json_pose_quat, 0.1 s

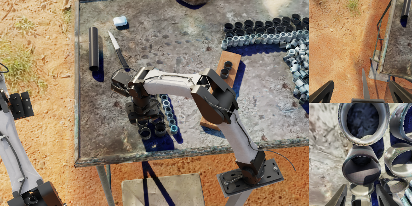R 292 -20 27, 0 1 -100, -3 -100 -1, 49. L 281 362 295, 46 1 -89, 3 -100 0, 92. Camera -361 130 1255, 50 -15 -86, -28 -96 0
{"right": {"position": [0.292, -0.020, 0.027], "rotation": [0.004, -1.000, 0.016, 0.000], "gripper": 0.049}, "left": {"position": [0.281, 0.362, 0.295], "rotation": [0.003, -0.972, -0.014, -0.235], "gripper": 0.092}}

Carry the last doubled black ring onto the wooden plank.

{"right": {"position": [0.293, -0.018, 0.049], "rotation": [0.021, -1.000, 0.016, -0.016], "gripper": 0.048}, "left": {"rotation": [0.002, -0.972, -0.013, -0.235]}}
